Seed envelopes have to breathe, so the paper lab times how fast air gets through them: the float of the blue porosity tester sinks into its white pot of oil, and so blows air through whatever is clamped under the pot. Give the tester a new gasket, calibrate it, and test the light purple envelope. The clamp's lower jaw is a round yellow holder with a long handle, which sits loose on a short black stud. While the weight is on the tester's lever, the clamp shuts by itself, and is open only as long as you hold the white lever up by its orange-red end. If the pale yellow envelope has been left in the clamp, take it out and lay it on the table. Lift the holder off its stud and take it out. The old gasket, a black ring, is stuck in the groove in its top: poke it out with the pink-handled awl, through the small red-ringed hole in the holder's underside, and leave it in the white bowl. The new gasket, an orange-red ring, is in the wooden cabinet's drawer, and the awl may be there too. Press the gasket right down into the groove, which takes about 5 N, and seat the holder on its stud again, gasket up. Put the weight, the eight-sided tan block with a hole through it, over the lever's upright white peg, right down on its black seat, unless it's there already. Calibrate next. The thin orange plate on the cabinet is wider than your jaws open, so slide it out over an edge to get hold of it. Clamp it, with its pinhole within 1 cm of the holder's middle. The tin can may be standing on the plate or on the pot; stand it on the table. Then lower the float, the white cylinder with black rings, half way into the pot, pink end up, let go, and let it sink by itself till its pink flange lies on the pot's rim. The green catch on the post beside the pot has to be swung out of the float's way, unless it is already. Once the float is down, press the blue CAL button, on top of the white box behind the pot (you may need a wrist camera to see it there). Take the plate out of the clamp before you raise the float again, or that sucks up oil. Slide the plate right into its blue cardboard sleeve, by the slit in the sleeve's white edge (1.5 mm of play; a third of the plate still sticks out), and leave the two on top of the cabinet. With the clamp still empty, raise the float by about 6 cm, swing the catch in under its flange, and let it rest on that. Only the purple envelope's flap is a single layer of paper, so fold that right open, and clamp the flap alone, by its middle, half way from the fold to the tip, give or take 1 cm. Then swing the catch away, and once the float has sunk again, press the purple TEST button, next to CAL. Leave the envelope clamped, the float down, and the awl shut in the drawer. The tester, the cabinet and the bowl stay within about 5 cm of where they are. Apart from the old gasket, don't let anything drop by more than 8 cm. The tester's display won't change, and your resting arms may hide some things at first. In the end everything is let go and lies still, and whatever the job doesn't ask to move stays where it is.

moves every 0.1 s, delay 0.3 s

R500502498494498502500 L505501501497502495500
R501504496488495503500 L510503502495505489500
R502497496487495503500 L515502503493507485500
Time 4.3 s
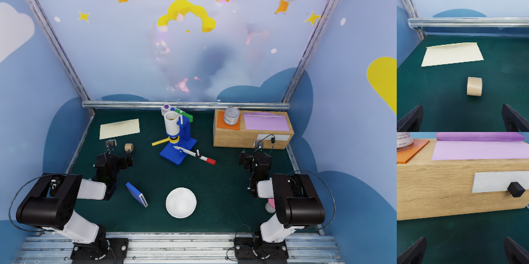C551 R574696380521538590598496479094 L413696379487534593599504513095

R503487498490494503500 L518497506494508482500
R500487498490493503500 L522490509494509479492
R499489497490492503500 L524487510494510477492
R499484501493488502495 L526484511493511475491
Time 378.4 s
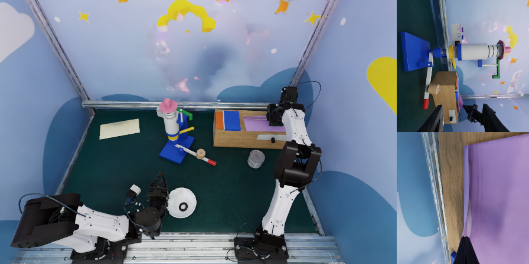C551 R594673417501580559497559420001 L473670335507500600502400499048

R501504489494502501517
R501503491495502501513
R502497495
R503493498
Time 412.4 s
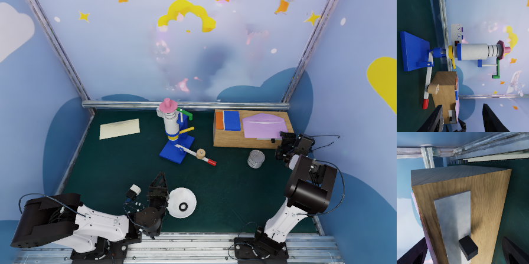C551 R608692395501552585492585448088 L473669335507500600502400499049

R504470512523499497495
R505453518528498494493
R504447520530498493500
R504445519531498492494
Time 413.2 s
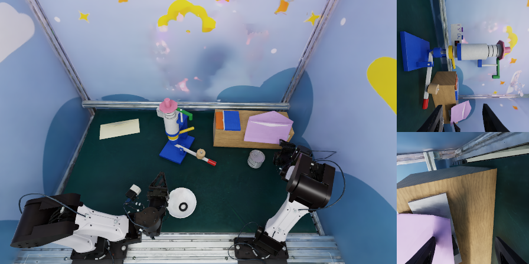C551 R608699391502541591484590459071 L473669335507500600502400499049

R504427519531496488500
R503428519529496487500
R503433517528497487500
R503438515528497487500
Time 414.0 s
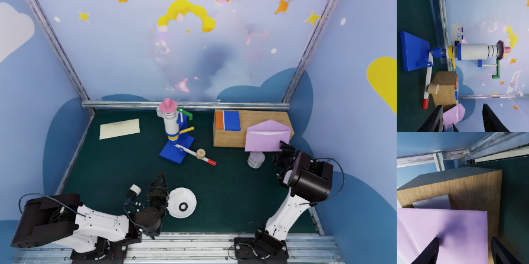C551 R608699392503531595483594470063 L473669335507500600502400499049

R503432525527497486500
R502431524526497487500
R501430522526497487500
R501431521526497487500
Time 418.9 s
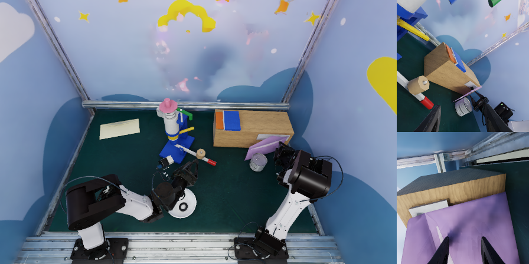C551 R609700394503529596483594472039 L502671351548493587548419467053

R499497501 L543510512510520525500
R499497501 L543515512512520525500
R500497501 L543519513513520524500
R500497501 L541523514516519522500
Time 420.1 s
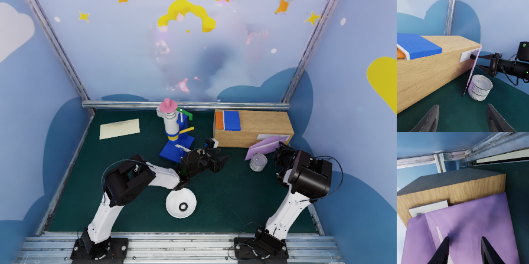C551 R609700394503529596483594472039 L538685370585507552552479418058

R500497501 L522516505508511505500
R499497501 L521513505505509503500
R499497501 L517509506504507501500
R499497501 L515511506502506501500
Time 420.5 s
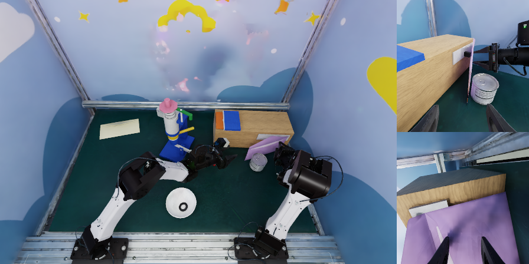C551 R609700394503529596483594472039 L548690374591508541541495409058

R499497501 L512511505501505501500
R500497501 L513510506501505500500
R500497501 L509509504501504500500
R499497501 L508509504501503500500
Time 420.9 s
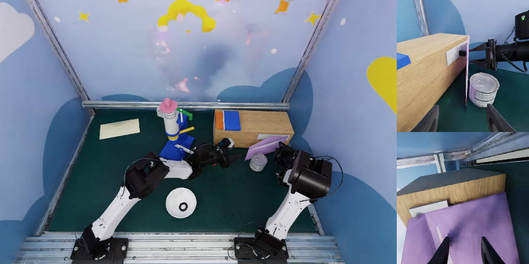C551 R609700394503529596483594472039 L552692376593508536536499407058

R499497501 L508508504
R500497501 L509507505501503500500
R500497501 L509507505501503500500
R499497501 L509508504501503500500
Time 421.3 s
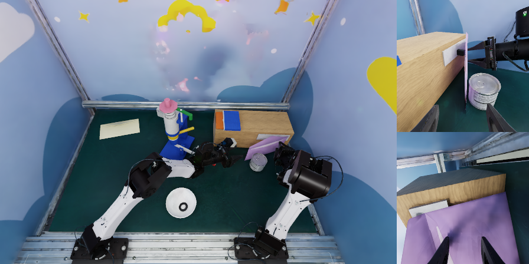C551 R609700394503529596483594472039 L556694377594509533533499406058

R499497501 L506507503
R499497501 L503507502
R500497501 L502506501
R499497501 L502504501
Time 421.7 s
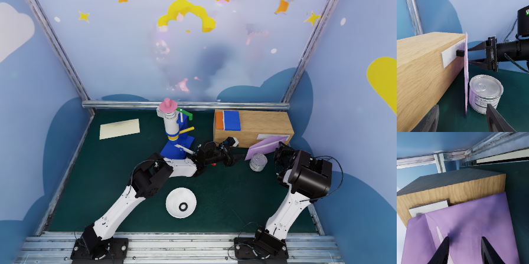C551 R609700394503529596483594472039 L558695378595509531532499405058

R499497501 L502504501
R499497501 L501504502
R499497501 L501503501
R499497501
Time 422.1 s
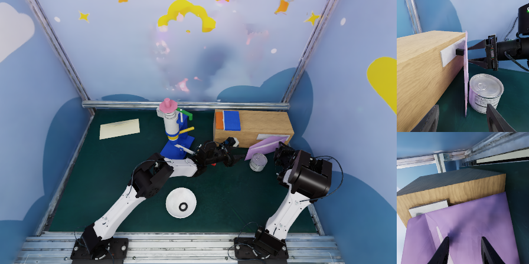C551 R609700394503529596483594472039 L558695378595509531531499405058

R499497501 L500497501
R500497501 L500495501
R499497501 L500495501
R499497501 L500497501
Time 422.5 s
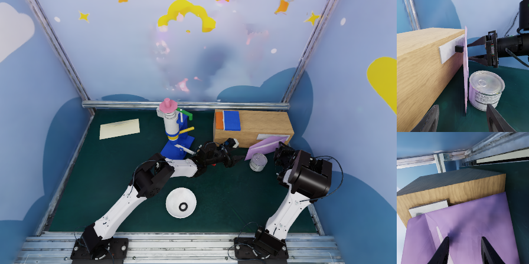C551 R609700394503529596483594472039 L558698378595510530530499405058

R500497501 L500498500
R499497501
R499497501
R499497501
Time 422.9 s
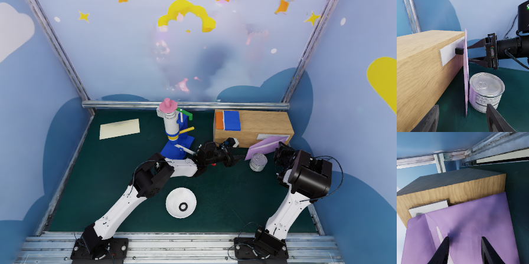C551 R609700394503529596483594472039 L559696379595509530530500405058

R499497501
R499497501 L507502501
R499497501 L514503502
R500497501 L520505502499499500495
R500497501 L521510501498498502495
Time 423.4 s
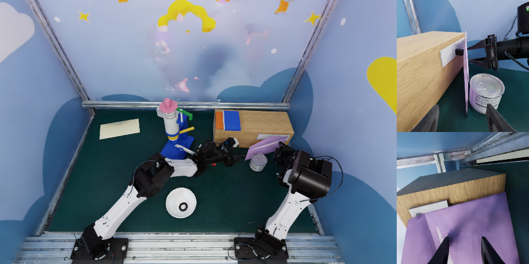C551 R609700394503529596483594472039 L559696379595508530530500405058

R499497501 L520513499497497503494
R499497501 L520514498496497504500
R499497501 L517513499496498503495
R499497501 L514512501496498503500
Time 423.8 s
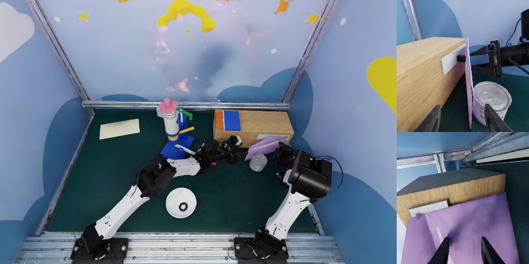C551 R609700394503529596483594472039 L563694381595504530530501405053

R499497501 L510512502496498503500
R500497501 L509512502496498504500
R500497501 L510511500496498504495
R499497501 L511510499496499503495
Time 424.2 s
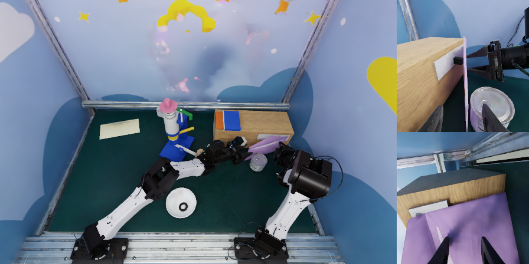C551 R609700394503529596483594472039 L569696382595504531531502405047

R499497501 L510511498496499503495
R499497501 L510512498496499503500
R499497501 L509513499496499503500
R500497501 L509511499496499503500
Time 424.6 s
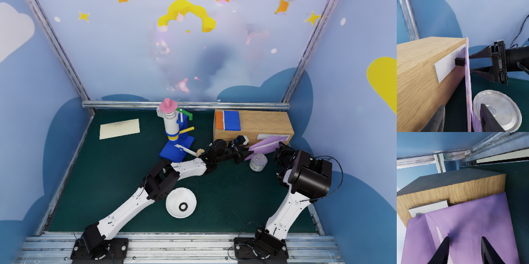C551 R609700394503529596483594472039 L571696383595505532531502405042

R500497501 L509511499496499503500
R499497501 L509510498496499503500
R499497501 L507510497497499503500
R499497501 L505511496496499503500
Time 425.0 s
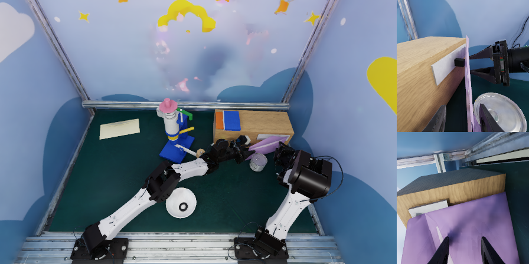C551 R609700394503529596483594472039 L573696384595505531531502405041

R499497501 L503511496496499503500
R499497501 L503510497497499503500
R499497501 L503508497497499503500
R499497501 L503508497497499502500
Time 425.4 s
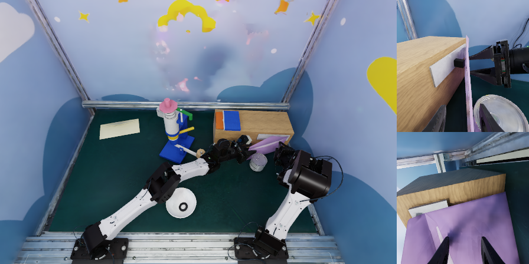C551 R609700394503529596483594472039 L574697384595505531531502405041

R499497501 L502507497497499502500
R500497501 L502505497
R499497501 L501503499
R499497501
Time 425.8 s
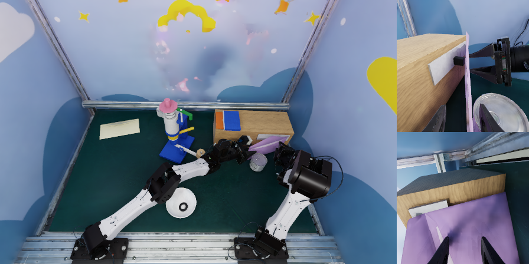C551 R609700394503529596483594472039 L575698384594507532532501405041

R499497501
R499497501
R499497501 L499498501
R499497501 L499498501
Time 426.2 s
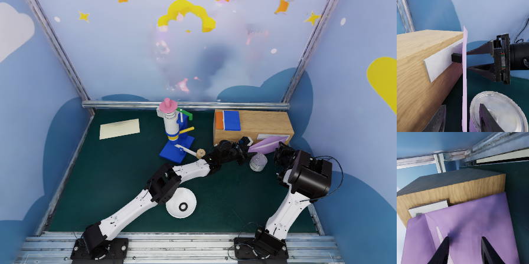C551 R609700394503529596483594472039 L575699383594509532532500405041

R499497501 L499498501
R500497501
R499497501
R499497501
R499497501 L500499500501500500460
R499497501 L500499500501500500460
R499497501 L500498500501500499482
R499496501503500498500
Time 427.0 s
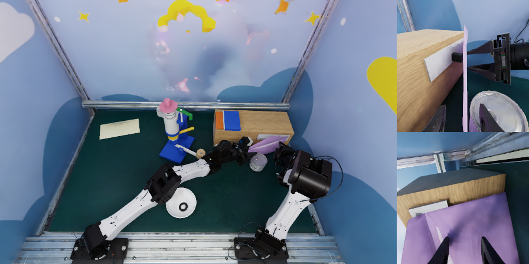C551 R609700394503529596483594472039 L575699383594509532532499405029

R499497501502500498500
R499497501
R499497501
R499497501
R499493492
R498490484
R498485475
R499482470502500498500
R500475468502499493500 L499496499
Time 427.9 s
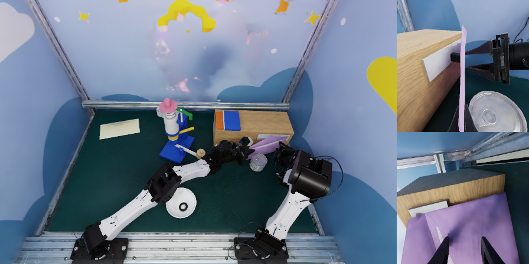C551 R609700393503529596483594472039 L576699382594509532532499405002

R500475467500499489500 L498489499499501500499
R498476468499498487500 L497480499500502499499
R496479470497498486500 L496467498501503498499
R497487471495498488500 L492458496500503498499
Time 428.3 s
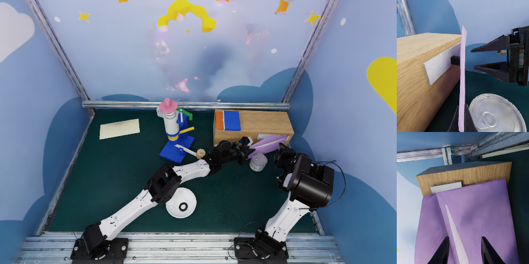C551 R606693387501526597488596475039 L575699382594507532532500405002

R497492471494499489500 L487449495501503497499
R497496472494499490500 L483439493502504496499
R497498473493499490500 L481431492503504494499
R499505479493500494500 L477429489503504493499
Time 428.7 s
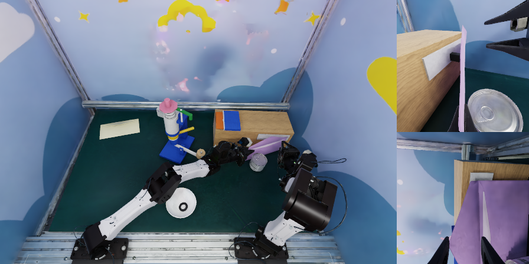C551 R604681382502522598503598478039 L574699382595508531532500405002

R502511484494501497500 L475432486503504494499
R504517488494501501500 L473439484502503495499
R504518489494502502500 L474446484502503495499
R505515490495502502500 L476453486502503496499
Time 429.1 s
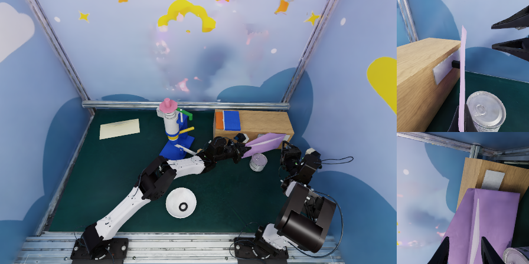C551 R602674376502521598515596479039 L568690380595509530530499405002

R505513490496502502500 L484462491502503496499
R504510492497502502500 L486466492502502497499
R502505495 L487469492501502497499
L487470490501502498499
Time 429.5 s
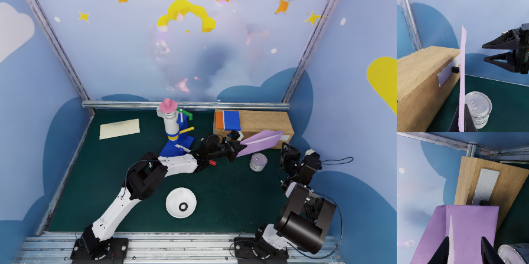C551 R602677375502525597516596475039 L560680375595507529529499404002

R500498499 L488466492502502497499
R501497500 L489465493502502497499
R500498500 L489466493502502497499
L489469493502502497499
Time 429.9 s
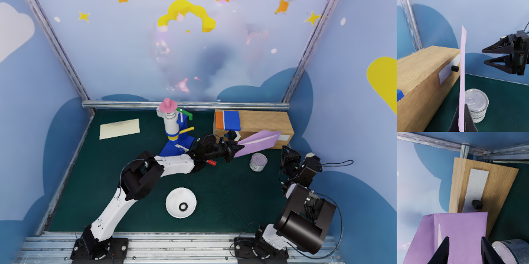C551 R602679373503527596514595473039 L557678374595508529529499404002

L489470493502502497499
L491472494502502498499
L493473495502502498499
L495474496502502498499
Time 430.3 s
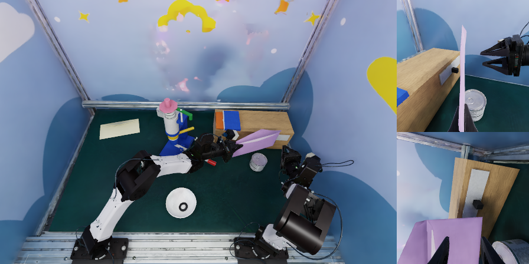C551 R602679373503527596514595473039 L554675373595507529529499404002

L496476496501502498499
L496478496501502498499
L496478496501502498499
L496480497
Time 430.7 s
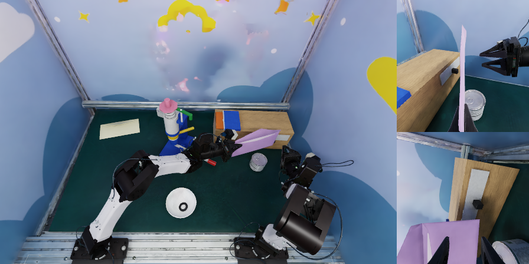C551 R602679373503527596514595473039 L553674372595507529529499404002

L498487498
L499498499
L501507500
L501509500
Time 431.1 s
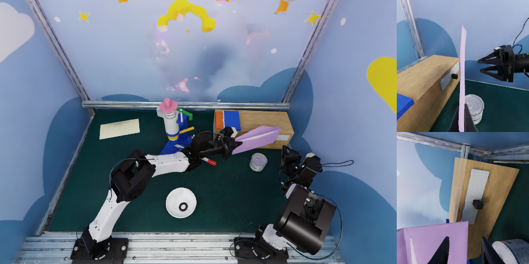C551 R602679373503527596514595473039 L552668372596504528528500404002

L501507501
L501505501
L501505501
L501504501
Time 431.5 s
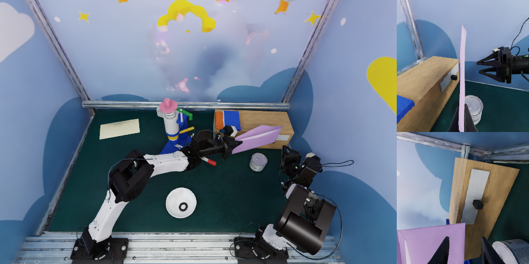C551 R602679373503527596514595473039 L552667371596504527527500404002

L501504501
L501504501
L501504501
L488505493498500500499
L475506485496501499499
L464505479494502498499
L472484484499502495499
L473466485501502491499
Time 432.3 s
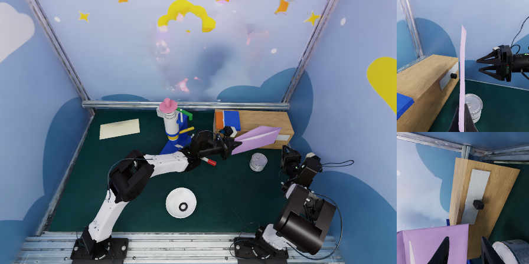C551 R602679373503527596514595473039 L551671370596507527527498404002

L470463482500502489499
L462473476497502491499
L472476483498502492499
L472477485497502492499
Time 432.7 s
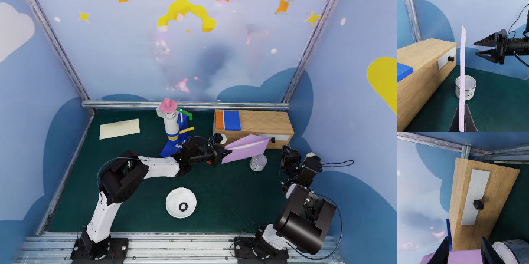C551 R602679373503527596514595473039 L541676365596511526527490404002

L469478484494501491499
L461482480491501492499
L471479485494501492499
L472478486493501491499
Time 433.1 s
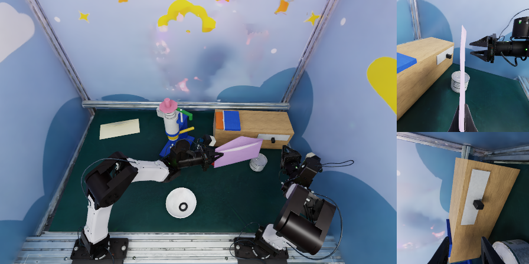C551 R602679373503527596514595473039 L530675360596510525526483405002

L469481484491501491499
L462485482488501492499
R495496500502496495500 L459483483485500491499
R490493499504491491500 L459481484484501489499
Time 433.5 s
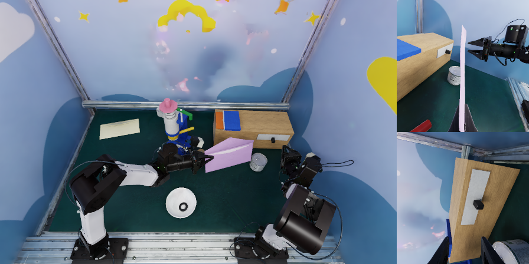C551 R602679373503527596514595473039 L520674356597509525526471408002

R490492499504490490500 L470483486487501491499
R486489499505487486500 L471486487485502491499
R484488499506485484500 L470487487482502491499
R479493496505482483506 L464488486479502490499
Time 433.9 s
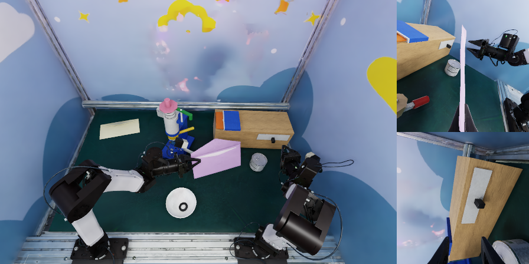C551 R601678373501525597518595475039 L506673352596508526526454415002

R476499493503479483506 L463487487477502489499
R474498492504478482507 L464487486477502489499
R473497492504477481500 L465489485476503490499
R474493494505477480505 L466491485476503490499
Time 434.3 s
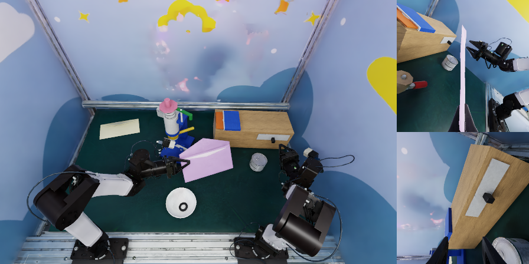C551 R597675373491521597532593483043 L495672350596506526524435428002

R477489495505477479500 L467494486476503490499
R476487496506476479505 L469500487476504490499
R474487495507475480500 L471504488476504490499
R471491493507475480505 L474506489476504490499
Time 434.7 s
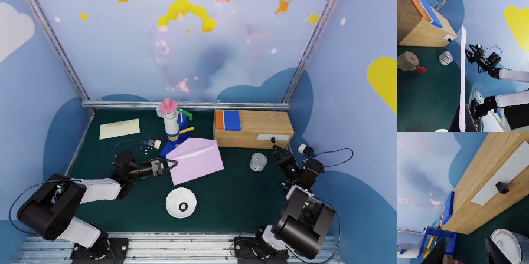C551 R590674371475521595550586494050 L483670348596504527518417448002

R469493492507475481500 L476509490477504491499
R469497496508476481506 L477511491477504492499
R468501499510476481505 L478511492478504492499
R465512498510477483506 L483509496483504493499
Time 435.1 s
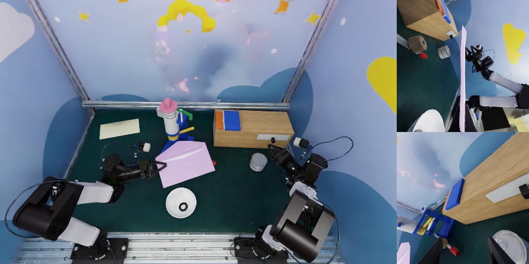C551 R584671370460521589566574512055 L472673347596502527510405472002

R462522495509478485500 L487509500488504494499
R471519495506483490500 L494504499494503496499
R469520494507483491505 L497502504498503498499
R466520495508481490505 L499500509502502499499
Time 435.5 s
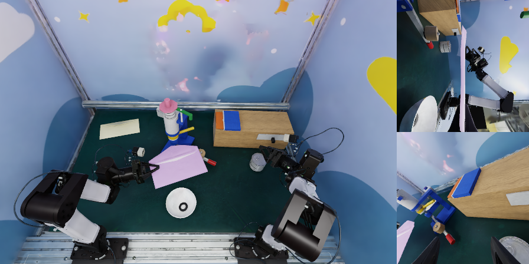C551 R575671370447522582574558533063 L465677348596502527503400495002

R459523495510478489507 L498504516502502499499
R457522496512477487505 L497506518
R460520499513478486507 L498502512503501500499
R463517503513479484505 L500498505504501500499
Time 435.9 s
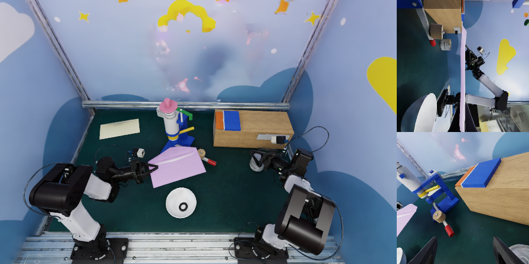C551 R566676369436523574574546549069 L464680350597501525501400501002

R465520504513480484507 L501496500504501500499
R466522506512481483500 L501496500504501500499
R466525505511482483506 L501497500504501500499
R465525504511482483500 L501497500504501500499
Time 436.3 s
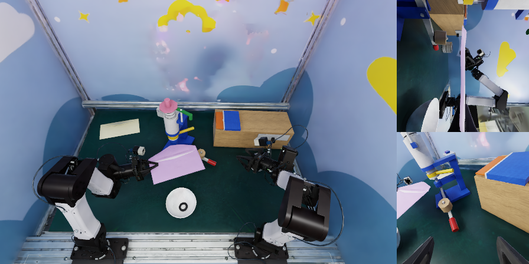C551 R553682369425525561566528569077 L463682354597501525500400502002

R464521507511483485506 L500497500503501500499
R462520509510484488505
R467524507505489493500
R474527505501494497500
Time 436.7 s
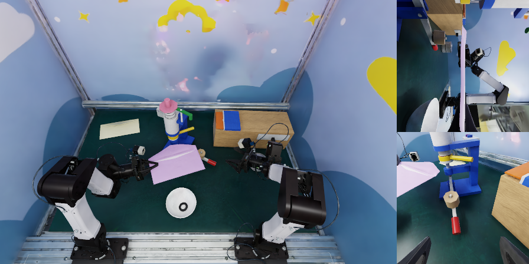C551 R541688371419531549554508584085 L463681353597500524500400501002

R482526504
R486525502
R488523501497500500500
R489520503496500501500
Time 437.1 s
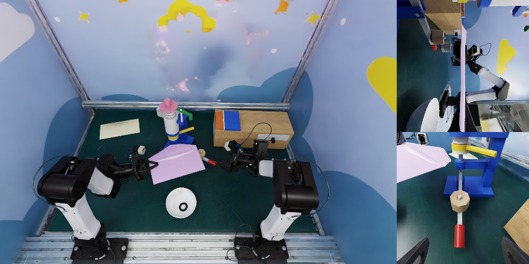C551 R530694373416534542543498590088 L463681353597500524500400499002

R488520503496500501500
R488521502495500501500
R489521502496500501500
R490520503496500501500
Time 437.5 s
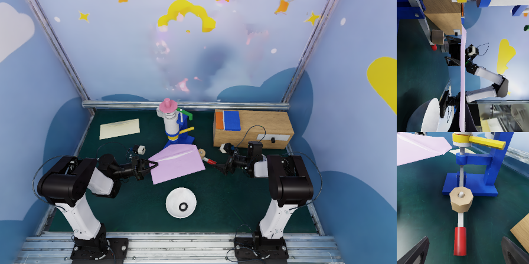C551 R527698373416534542543496590088 L463681353597500524500400499002

R492517505497500501500
R492514507
R494512507498499500496
R495511507
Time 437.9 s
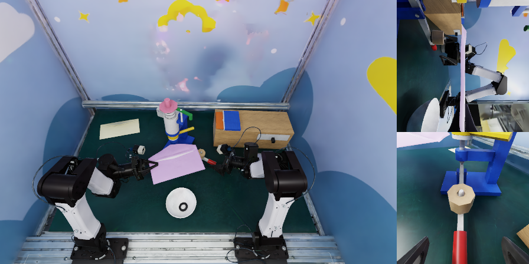C551 R524703375415534541543497590088 L463681353597500524500400499002

R496512503498498501494
R496514499496498501500
R495515497495498501500
R495514495495497501500
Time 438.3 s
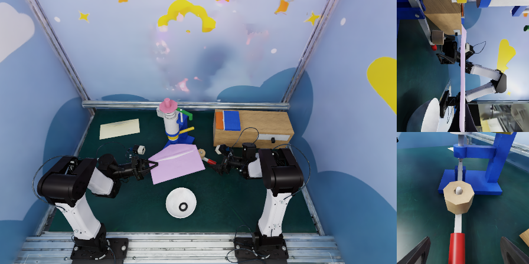C551 R523705377415533542543497590085 L463681353597500524500400499002

R496512493495497501500
R497510490494497501500
R498509490495497501500
R497509490495497501500
